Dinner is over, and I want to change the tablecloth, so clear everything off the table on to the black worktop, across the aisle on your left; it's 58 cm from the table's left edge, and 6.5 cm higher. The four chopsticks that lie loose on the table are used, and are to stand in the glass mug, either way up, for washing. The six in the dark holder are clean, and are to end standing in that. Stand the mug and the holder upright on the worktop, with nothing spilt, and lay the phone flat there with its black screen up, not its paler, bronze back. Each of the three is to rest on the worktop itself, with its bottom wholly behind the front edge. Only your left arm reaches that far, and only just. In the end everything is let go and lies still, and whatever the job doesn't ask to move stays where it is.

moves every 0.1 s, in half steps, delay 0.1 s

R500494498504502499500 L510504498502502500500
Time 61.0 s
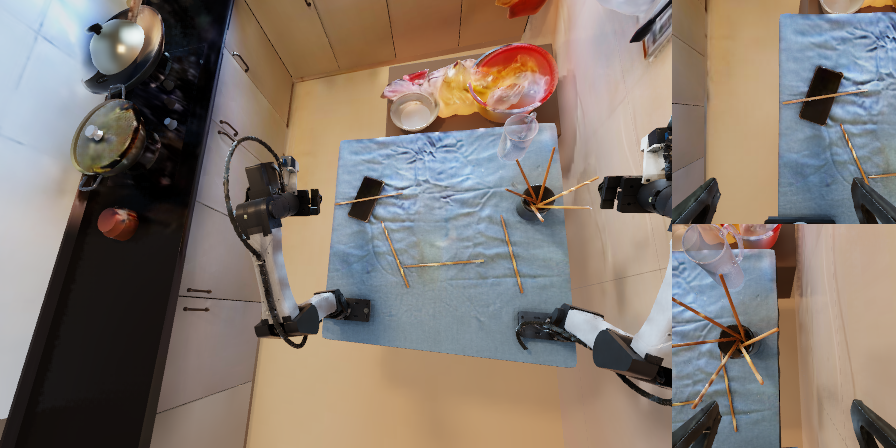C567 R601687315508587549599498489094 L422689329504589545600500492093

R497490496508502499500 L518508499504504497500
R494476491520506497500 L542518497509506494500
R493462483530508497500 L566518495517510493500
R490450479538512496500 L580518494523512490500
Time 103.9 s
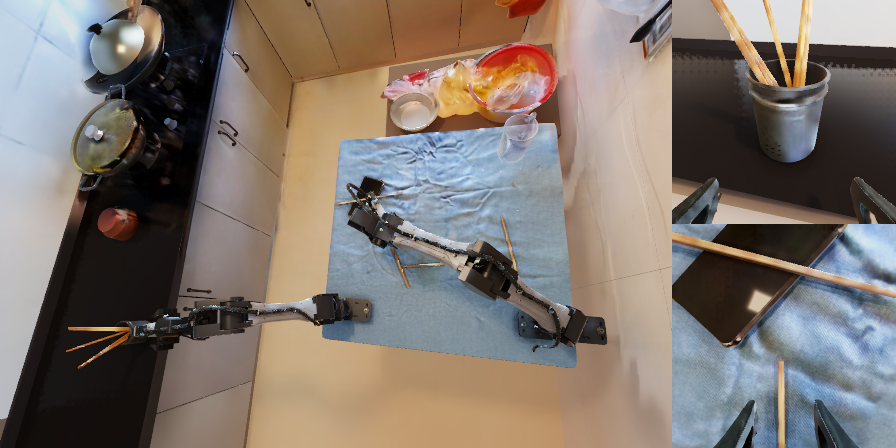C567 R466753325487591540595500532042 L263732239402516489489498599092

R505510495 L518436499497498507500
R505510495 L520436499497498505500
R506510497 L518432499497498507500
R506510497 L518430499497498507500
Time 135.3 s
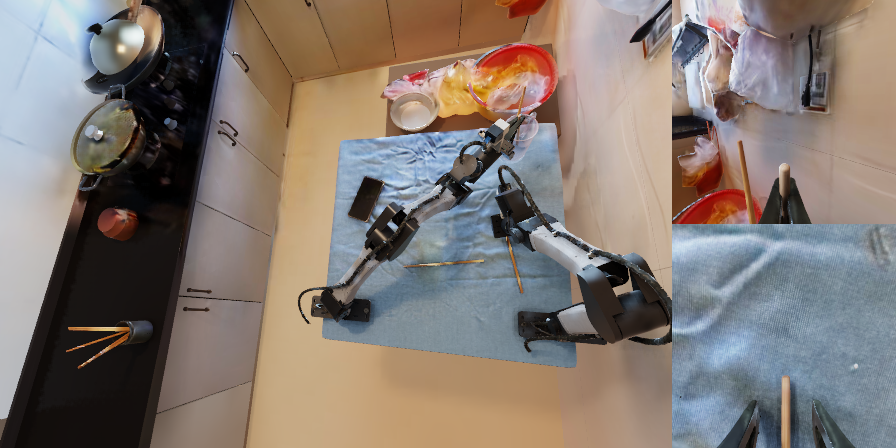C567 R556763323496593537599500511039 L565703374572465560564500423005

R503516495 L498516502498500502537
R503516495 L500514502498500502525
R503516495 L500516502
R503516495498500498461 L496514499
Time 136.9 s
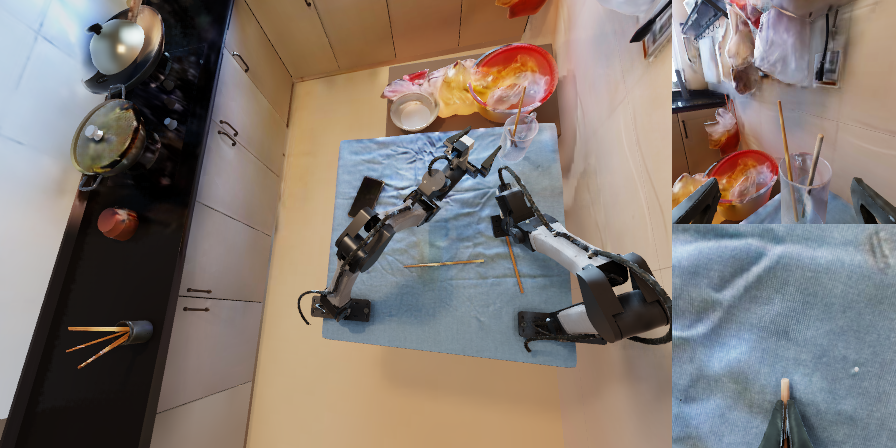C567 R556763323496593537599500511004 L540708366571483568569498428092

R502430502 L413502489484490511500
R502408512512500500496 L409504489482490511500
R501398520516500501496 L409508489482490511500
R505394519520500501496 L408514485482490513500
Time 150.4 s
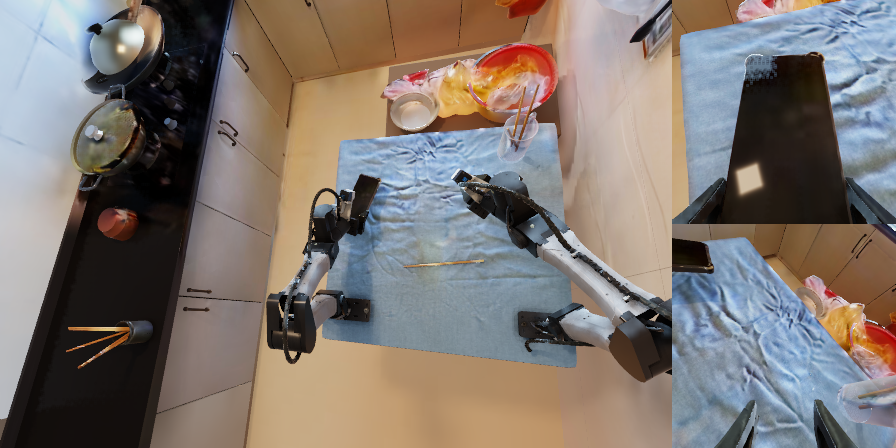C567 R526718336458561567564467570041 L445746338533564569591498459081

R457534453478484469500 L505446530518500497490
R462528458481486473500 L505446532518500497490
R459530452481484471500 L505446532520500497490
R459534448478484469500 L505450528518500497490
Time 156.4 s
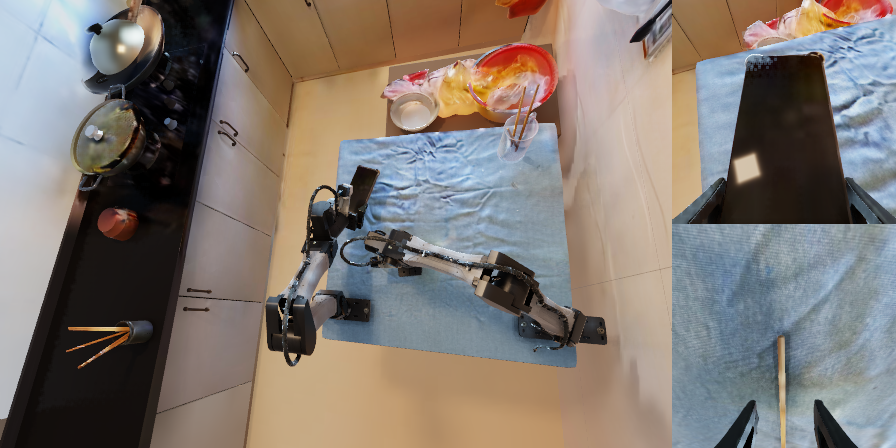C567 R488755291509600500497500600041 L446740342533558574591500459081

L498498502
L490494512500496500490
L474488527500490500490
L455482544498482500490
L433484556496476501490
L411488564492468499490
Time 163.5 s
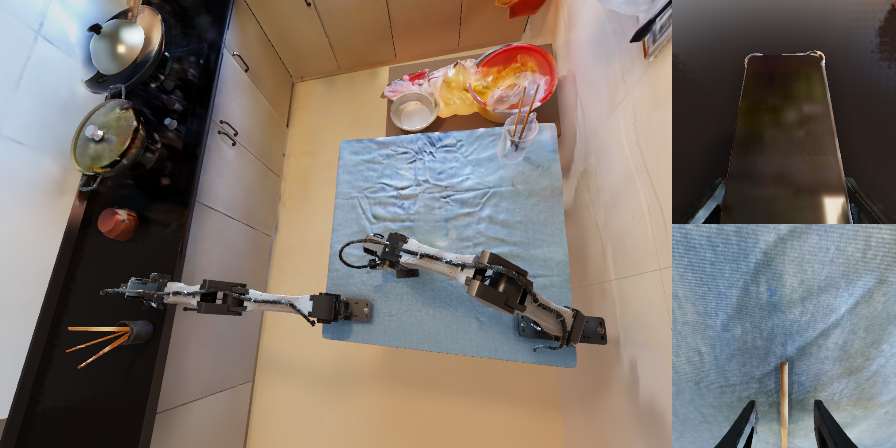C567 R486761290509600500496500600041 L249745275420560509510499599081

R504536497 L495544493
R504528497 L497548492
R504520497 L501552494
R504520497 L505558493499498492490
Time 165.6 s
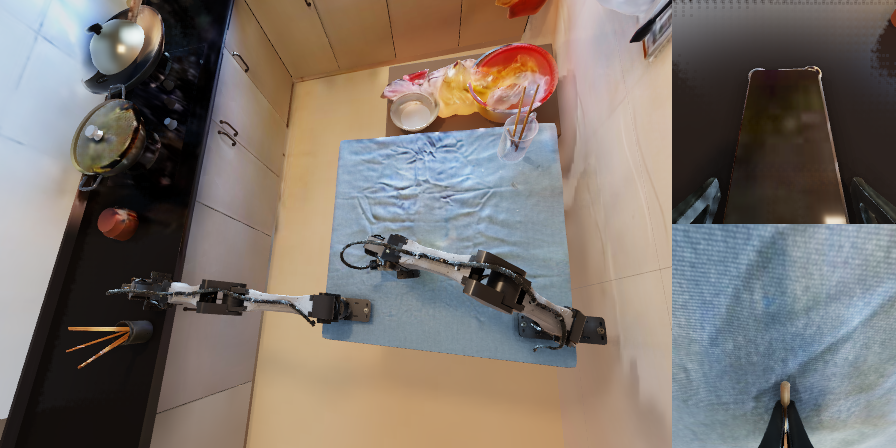C567 R487763290510599500496501600004 L246744275415553509510499600092

R519414519504510510496 L517562493499498482500
R527400530507514515496 L519560493499498482500
R535396537509518519496 L519556493499498482500
R547400547512524520496 L523548492499498482500
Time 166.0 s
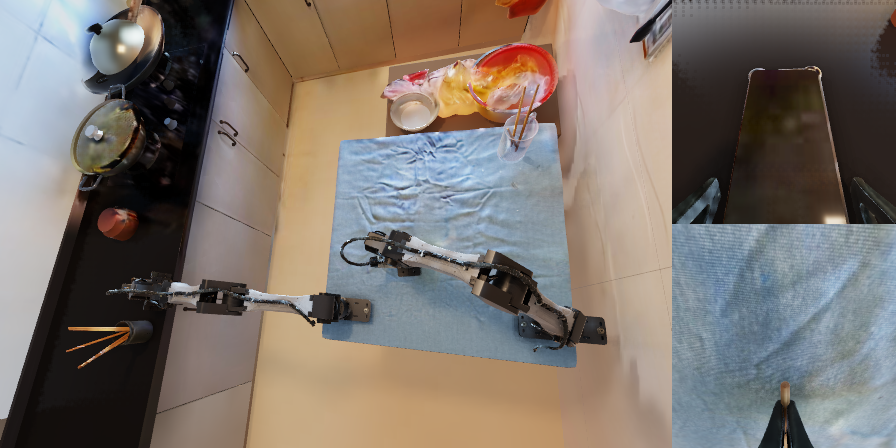C567 R488753293506600502501498600004 L246744275415553509510499600092

R555412547510526521496 L527538491499498482500
R557426549510526521496 L529530491499498482500
R554428554512528522496 L531512491497498484500
R550426554515528526496 L533494490497498484500
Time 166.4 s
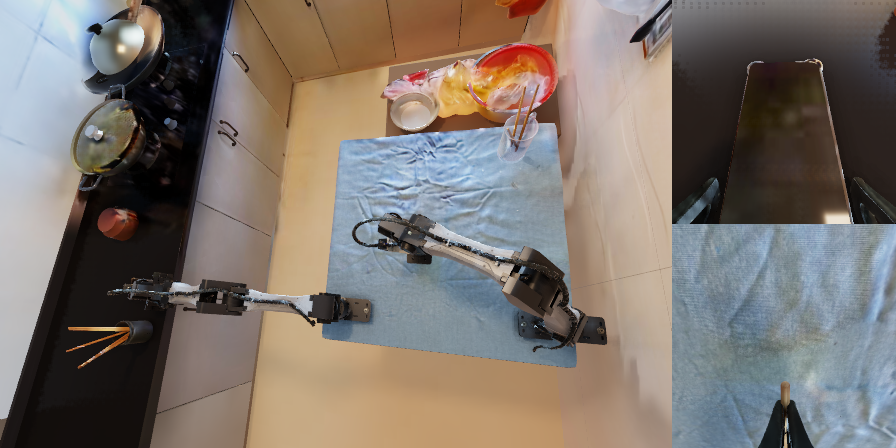C567 R497742301498600505514495599004 L247746275416554509510500600092

R546422555517528528496 L535482490500498486500
R546420555517528530496 L537476490500498486500
R544422557517528530496 L541476491498498488500
R546424555517528528496 L543480491498498486500
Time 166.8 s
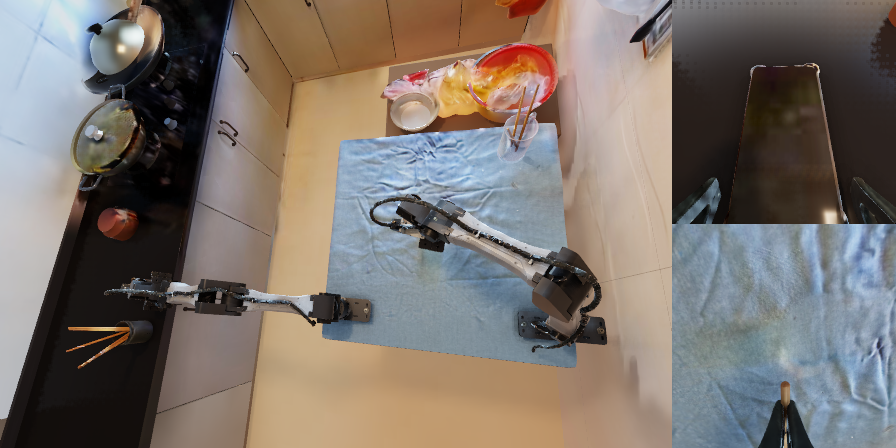C567 R505733309489599513529491595004 L249741274417554509510500600092

R546424555517528528496 L547488490498498486500
R546424555519526527496 L549492490498498488500
R548424555519526527496 L553496489498498488500
R533442539516518520496 L539498491498498490500
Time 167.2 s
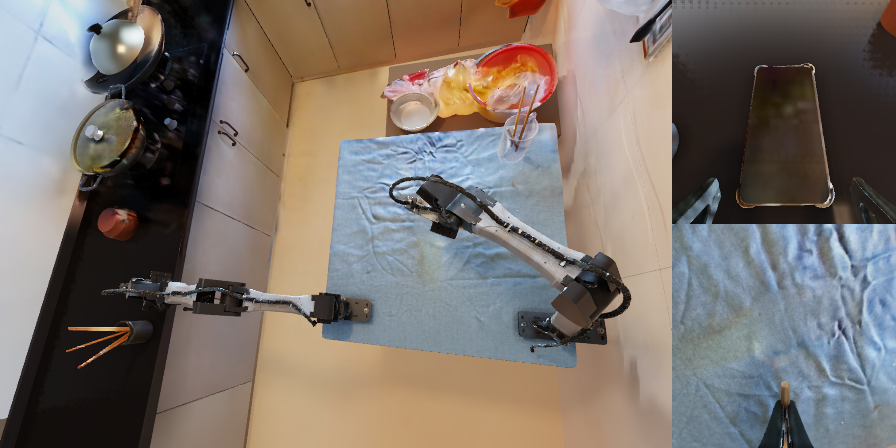C567 R512723318481596521543489589004 L255739274418557508510499600092

R533442539516520522496 L537488492499498494500
R536438543518520521496 L541484491
R541424552520524525496 L553484489499498492500
R536432543520520521496 L541482491
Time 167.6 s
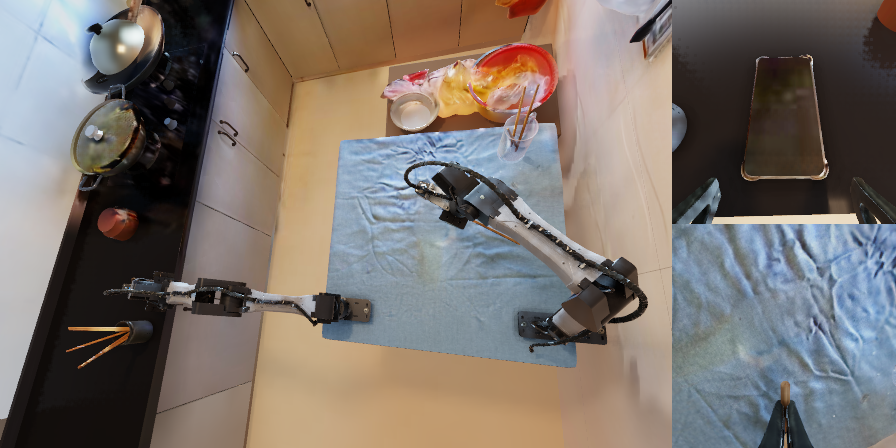C567 R518718324478594527553488584004 L259737273419558508510499600092

R532426545522520523496 L537472492
R533420549524520524496 L539470491
R538406558527524528496 L549472490499498492500
R533414549526520524496 L543480491499498492500
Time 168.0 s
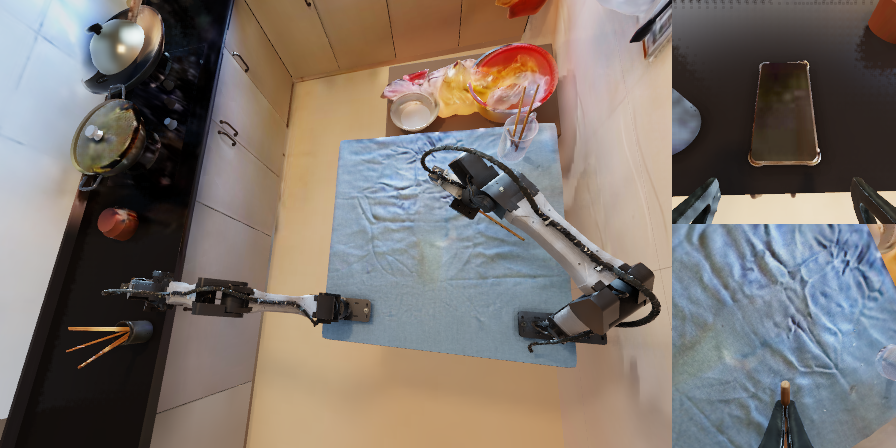C567 R525713330476591533562488577004 L263730273418556508510499600092

R531408550529520526496 L539482491499498492500
R533410549529520526496 L537488492498498490500
R540402558529524527496 L539494491498498488500
R535412549528520524496 L535500492498498486500
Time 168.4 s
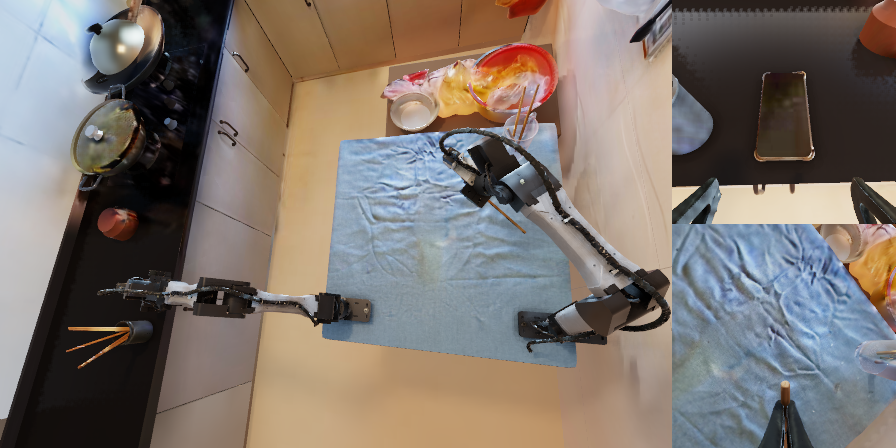C567 R530706337473587542571488569004 L265724273416554509510500600092

R535406549530520523496 L533506490500498486500
R535406549530520523496 L531514491499498484500
R542396558533522525496 L531518491499498484500
R537406549530520521496 L529518491497498484500
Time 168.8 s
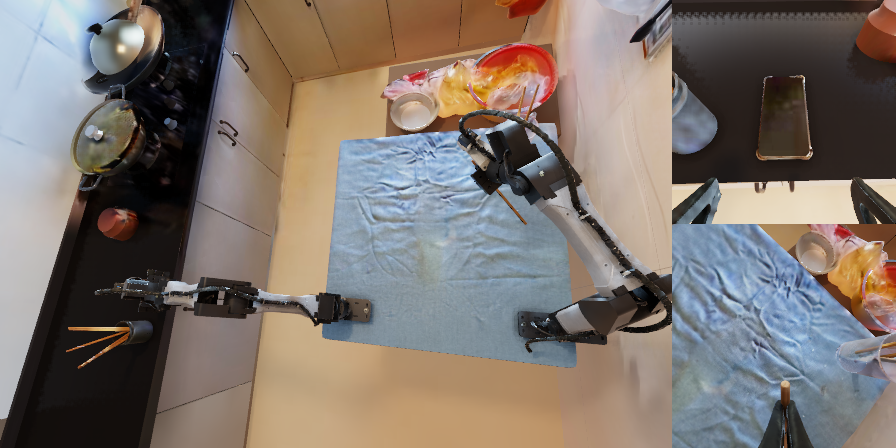C567 R536698344472581551579489561004 L266722273416554509510500600092

R537408549532520521496 L529516491498498486500
R537410550532520521496 L527514491498498488500
R544400557534522523496 L527514491498498488500
R539406550532520519496 L525516492498498486500
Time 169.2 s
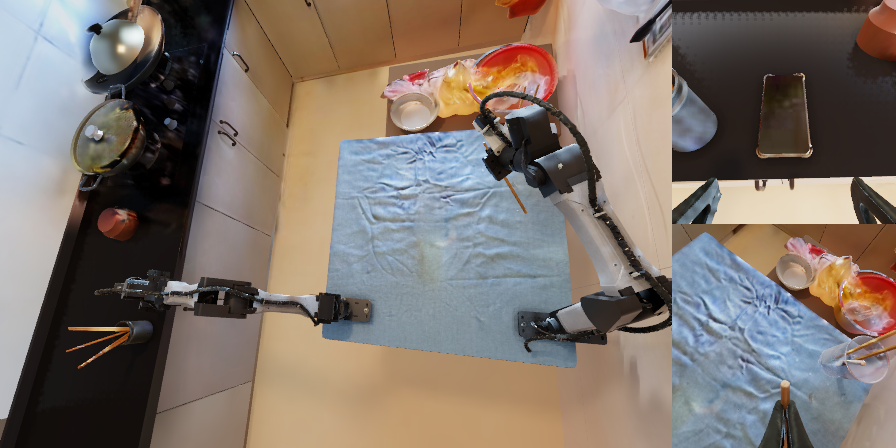C567 R542691350472575560585490551004 L266722273417554509510500600092

R537408552532520519496 L525518492500498486500
R538414554531520517496 L525518492500498486500
R545412563532522519496 L523518492498498488500
R542426558529520515496 L523518492498498488500
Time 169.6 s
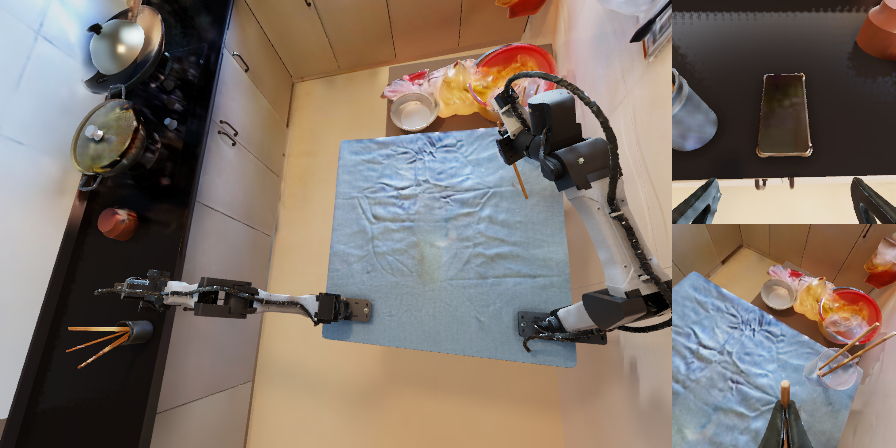C567 R548681357474566570590491542004 L266722273417555509510500600092

R542426558529520515496 L523518492498498488500
R542422558531520515496 L523518492498498488500
R550410565533522517496 L523518492498498488500
R544420555531520515496 L521516492498498488500
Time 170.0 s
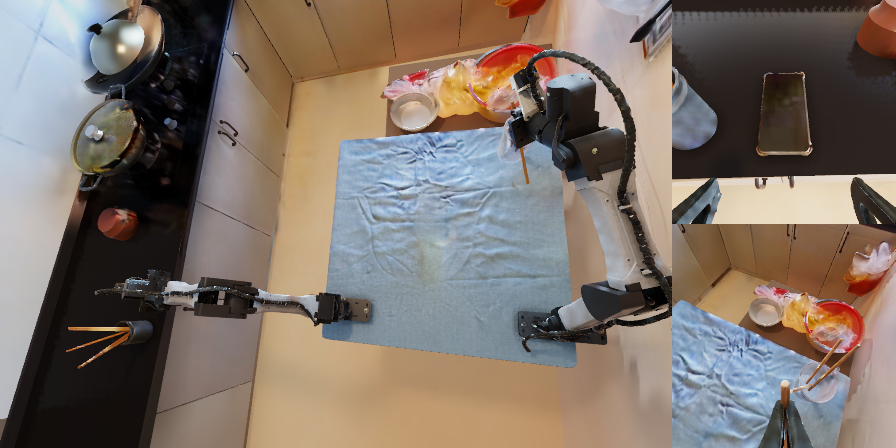C567 R555674364477559578594494532004 L267723273417556508510499600092

R546418555533520515496 L515512493498498490500
R546416555533520515496 L509508494499498494500
R556406564535524514496 L507506495
R550416552532520511496 L505504495
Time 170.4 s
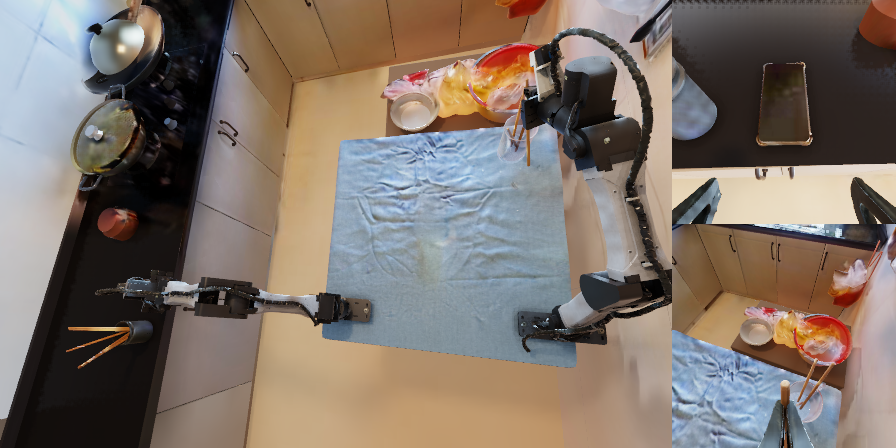C567 R560666372481550584597497524004 L269724273419558508510500600092

R550422554532522511496 L503504495
R551426558532522511496 L503504495
R548430555530522511496 L503504495
R544450555528520507496 L503504495
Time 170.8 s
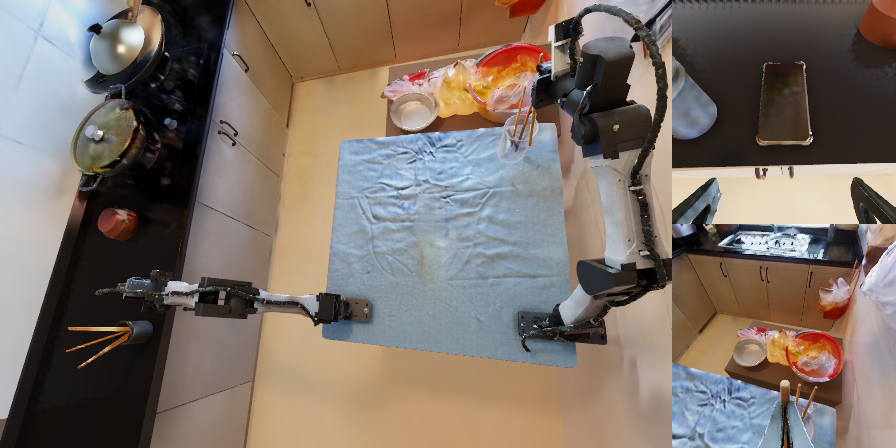C567 R566660380485542590599500516004 L269724272419558508510500600092

R537470550525516506496 L503504493
R529470540523512504496 L503502495
R525480538521512503496 L503502495
R520492533516510501496 L503502495
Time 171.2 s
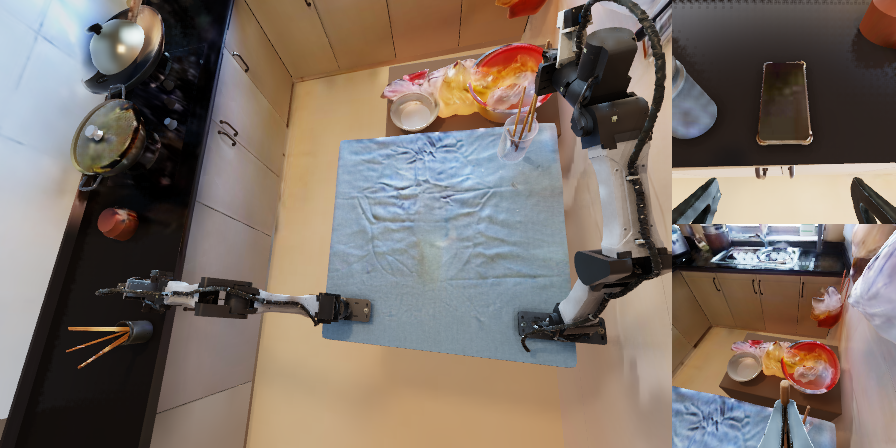C567 R568660385488537592599502513004 L269724272419559508510500600092

R518500533514508502496 L503502495
R516502532514508502496 L501502496
R517494528514508502496 L501502496
R516490524514508500496 L501502496
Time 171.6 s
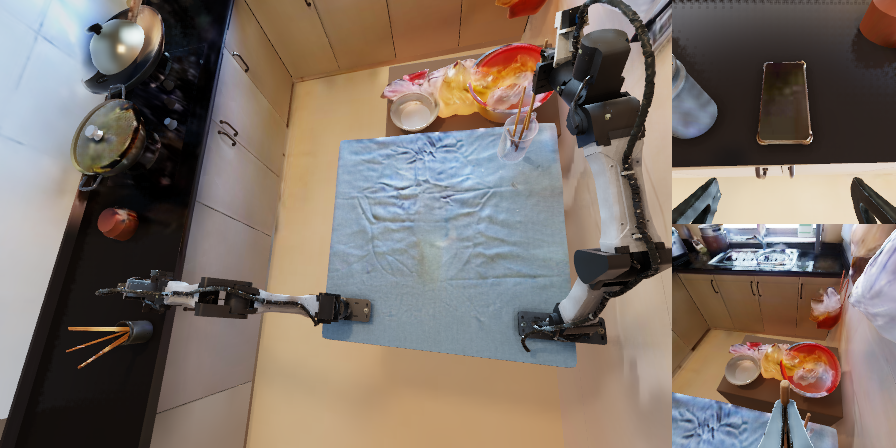C567 R568664388488537592599502512004 L269724272419559508510500600092

R516486524514508500496 L501502496
R516490524514508500496 L501502496
R516494522512506500496 L501502496
R516494520512506500496
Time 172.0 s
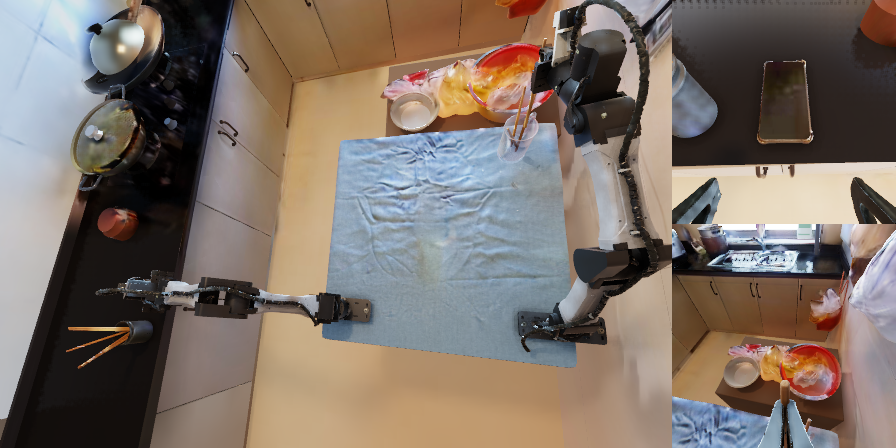C567 R568665389488536592599502512004 L269724272420559508509500600092

R515488518512506500496
R516482513512506500496
R516480513512506500496
R516480511512506500496
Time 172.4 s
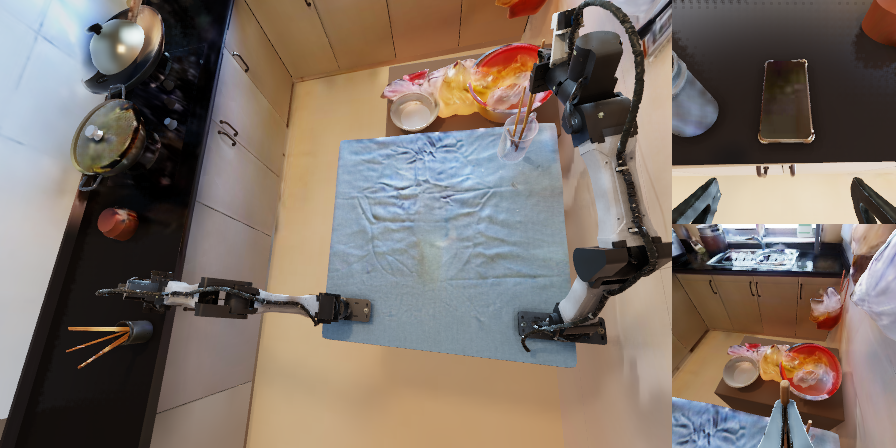C567 R568667390488537592599502512004 L269724272420559507509500600092

R516480511512506500496
R516478511512506500496
R516478511512506500496
R516478511512506500496
R516478509514506500496
R516476509514506500496
R515478507512506500496
R515476506510506500496
R517476505510506500496
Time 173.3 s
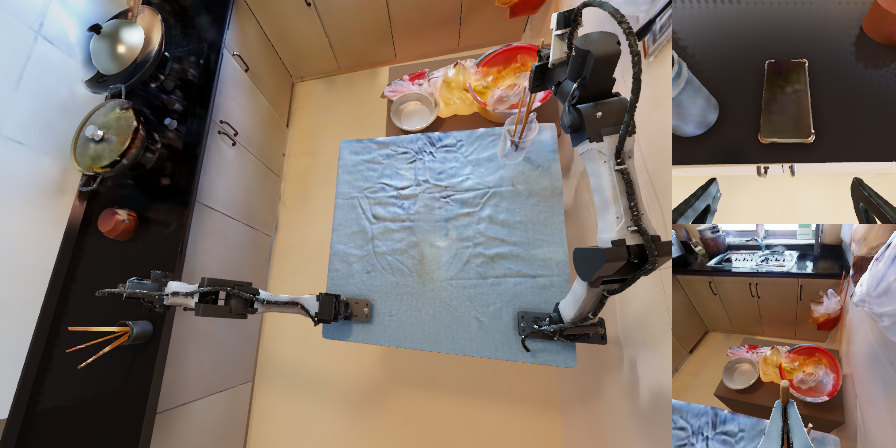C567 R568667391489536593599502511004 L269724272420559507509500600092

R517476503510506500496
R515476504510506500496
R515476504510506500496
R515476504510506500496
R515476504510506500496
R515476504510506500496
R513478504510506500496
R508484501506504501496
R504490499
